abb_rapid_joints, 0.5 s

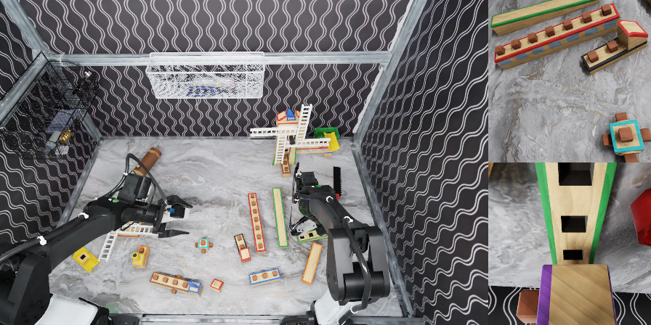R joints 4 93 59 -50 35 -98, 297 -381 80, 11 -56 -82, 98 18 0, 32. L joints -12 85 52 -25 45 71, 282 83 137, 12 -79 -61, -96 6 -27, 77. Camera -101 -108 914, 62 1 -79, 1 -100 -1
T_ROB_R: MoveAbsJ [4.2,93.5,58.6,-49.6,34.6,-98.0], vmax, fine, tool0;
T_ROB_R: g_MoveTo 31.6;
T_ROB_L: MoveAbsJ [-12.3,85.3,52.0,-25.4,45.5,70.6], vmax, fine, tool0;
T_ROB_L: g_MoveTo 77.1;

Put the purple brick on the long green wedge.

T_ROB_R: MoveAbsJ [4.3,94.2,58.2,-48.9,34.5,-98.0], vmax, fine, tool0;
T_ROB_R: g_MoveTo 0.0;
